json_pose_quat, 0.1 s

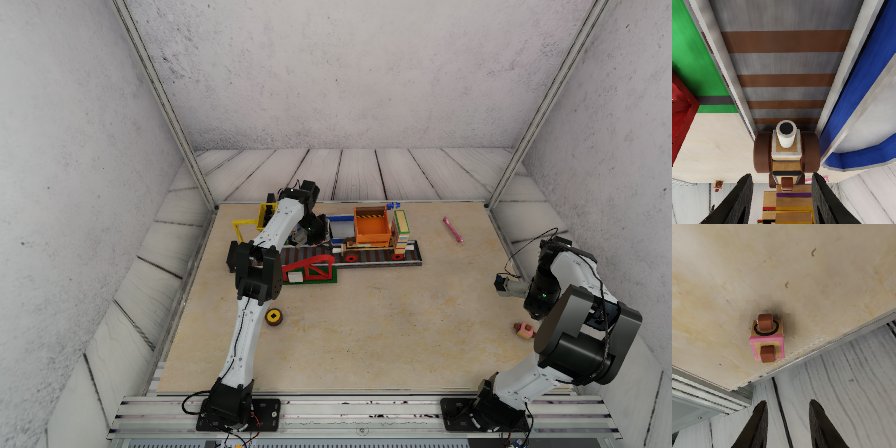R 228 -495 99, -12 -25 -96, 82 -57 5, 29. L 483 83 90, 3 -49 -87, 100 3 1, 43. Camera -125 54 880, 66 1 -75, 0 -100 -1
{"right": {"position": [0.228, -0.495, 0.099], "rotation": [0.084, 0.880, 0.455, -0.110], "gripper": 0.029}, "left": {"position": [0.483, 0.083, 0.090], "rotation": [0.185, 0.674, 0.694, -0.172], "gripper": 0.043}}

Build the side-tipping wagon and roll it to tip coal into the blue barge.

{"right": {"position": [0.217, -0.485, 0.092], "rotation": [0.064, 0.872, 0.472, -0.113]}, "left": {"position": [0.485, 0.086, 0.096], "rotation": [0.191, 0.672, 0.695, -0.168]}}
